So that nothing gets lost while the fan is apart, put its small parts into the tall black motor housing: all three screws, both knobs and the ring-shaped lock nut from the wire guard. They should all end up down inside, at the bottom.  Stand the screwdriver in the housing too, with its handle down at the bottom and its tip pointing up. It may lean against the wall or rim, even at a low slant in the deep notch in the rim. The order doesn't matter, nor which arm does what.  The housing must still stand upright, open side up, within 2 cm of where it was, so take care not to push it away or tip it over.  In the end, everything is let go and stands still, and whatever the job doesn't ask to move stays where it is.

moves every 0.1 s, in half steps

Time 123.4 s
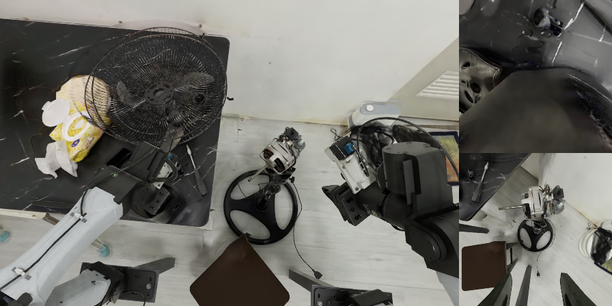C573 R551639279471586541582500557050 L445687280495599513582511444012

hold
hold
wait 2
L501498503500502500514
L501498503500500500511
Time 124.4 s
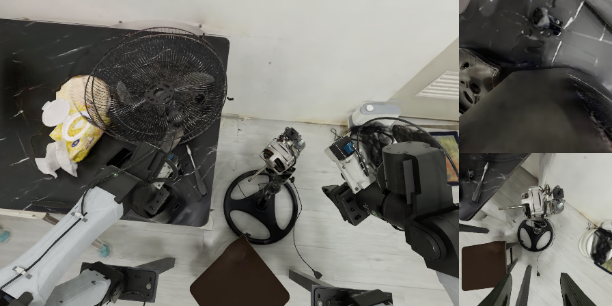C573 R551639279471586541582500557050 L445687280495599512582511443023

L504476506510500496500
L504454510519500490500
L511422522529500486500
L514398529535500484500
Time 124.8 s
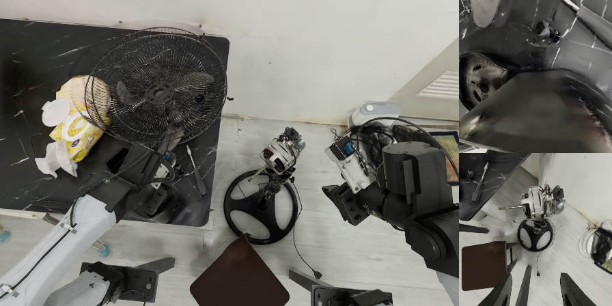C573 R551639279471586541582500557050 L445681282499598521582513444023

L507402526524502494500
L500412522513504505500
L499428514507512509500
L499436514506520513500
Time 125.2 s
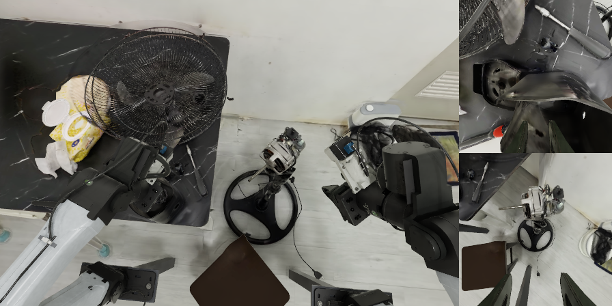C573 R551639279471586541582500557050 L446669283500597525580515442023

L502444516505530515500
L507448520503536519500
L512454524501542520500
L514458529501544520500
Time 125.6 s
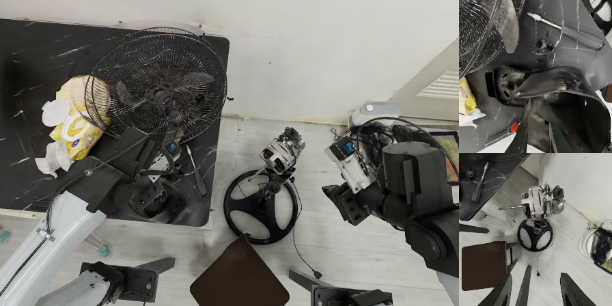C573 R551639279471586541582500557050 L448663285496597523567519428023

L515464532500546522500
L517468533500548522500
L516472535498550521505
L516476535498550521505
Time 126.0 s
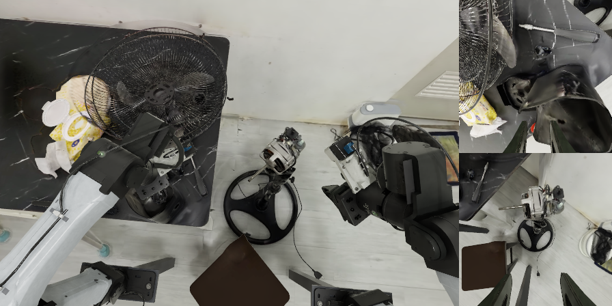C573 R551639279471586541582500557050 L451660289492598520546522414026

L516480535498550521500
L519482533496550520500
L518488531494548519500
L520492532494548519500
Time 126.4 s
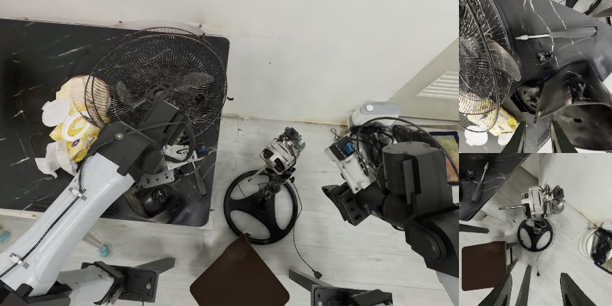C573 R551639279471586541582500557050 L455660294489598518521520404027

L519498529494550519500
L519500529494550519500
L519506529494550519505
L520510530495550517505
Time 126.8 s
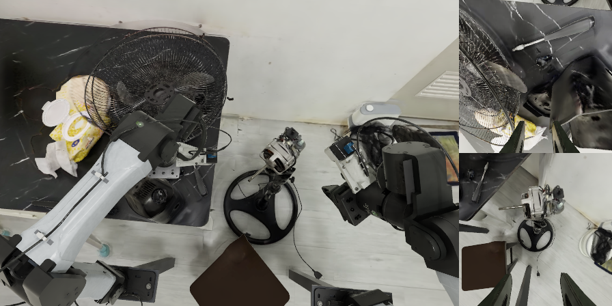C573 R551639279471586541582500557050 L459663298484597516495516401031

L518514525495550517500
L516516519493550519500
L515522517491550518500
L514528514491550518500
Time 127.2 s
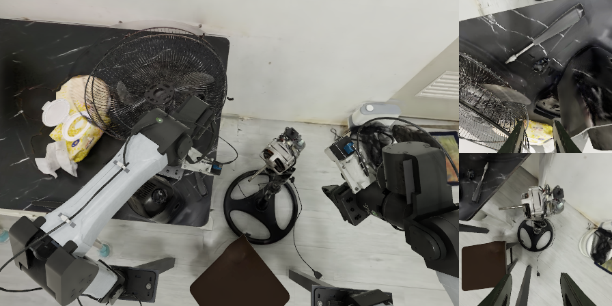C573 R551639279471586541582500557050 L461668299479597513470506405032

L513532512489550517505
L510538506486550518505
L506548502484548519500
L500556500481548520500
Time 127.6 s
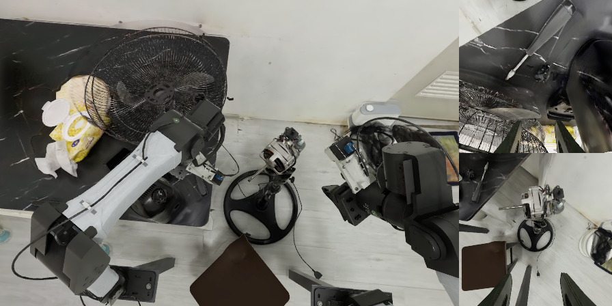C573 R551639279471586541582500557050 L464675300476596512448497415036

L493560495481544520500
L491560494481542520500
L480562501485532516500
L474560507488522513500
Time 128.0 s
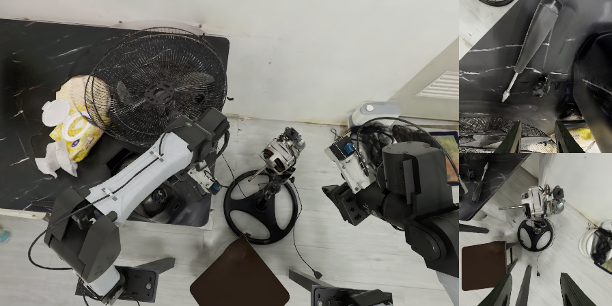C573 R551639279471586541582500557050 L464685300471595509433487427036

L470550505489514511500
L468542504493508508500
L473536504495504507500
L475532503497502507500
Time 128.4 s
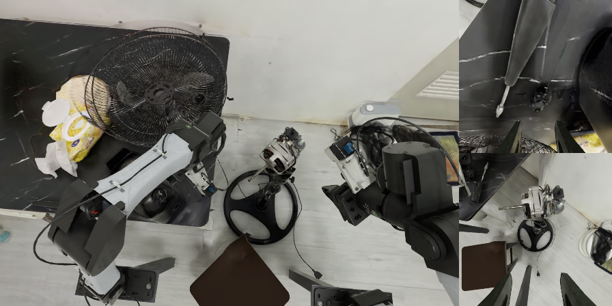C573 R551639279471586541582500557050 L461692301470595508430483431036

L478528502498502506500
L478522500498500506500
L486514497496502505500
L496510494497502503500
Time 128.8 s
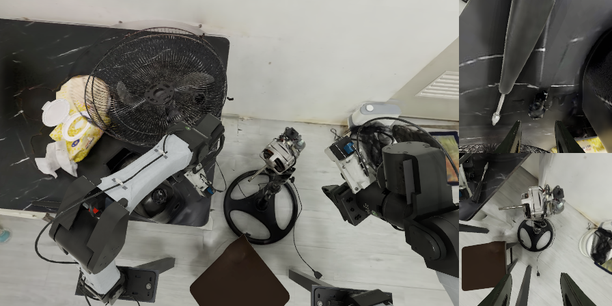C573 R551639279471586541582500557050 L461694301469595507429482432036

L501508492496502500500
L504508491496502499500
L504508491
L502508490
L502506490
